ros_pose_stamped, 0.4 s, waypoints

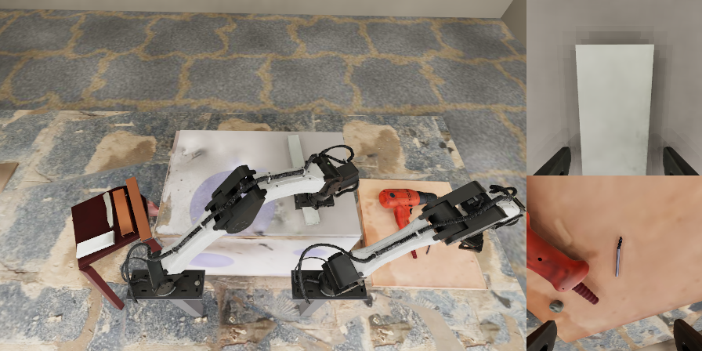R 160 -658 103, 3 7 -100, -53 -85 -7, 93. L 256 -195 174, 27 4 -96, 11 -99 -1, 73. Camera -186 -30 1007, 55 -1 -84, 0 -100 2
right_pose: {position: {x: 0.1596, y: -0.6579, z: 0.1027}, orientation: {x: -0.961, y: 0.275, z: -0.007, w: 0.037}}
right_gripper: {position: 0.0930}
left_pose: {position: {x: 0.2559, y: -0.1952, z: 0.1739}, orientation: {x: -0.989, y: -0.053, z: -0.137, w: 0.013}}
left_gripper: {position: 0.0725}

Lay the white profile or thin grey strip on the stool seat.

right_pose: {position: {x: 0.1598, y: -0.6579, z: 0.1028}, orientation: {x: -0.961, y: 0.275, z: -0.007, w: 0.037}}
right_gripper: {position: 0.0936}
left_pose: {position: {x: 0.2559, y: -0.1951, z: 0.1737}, orientation: {x: -0.989, y: -0.053, z: -0.137, w: 0.013}}
left_gripper: {position: 0.0113}
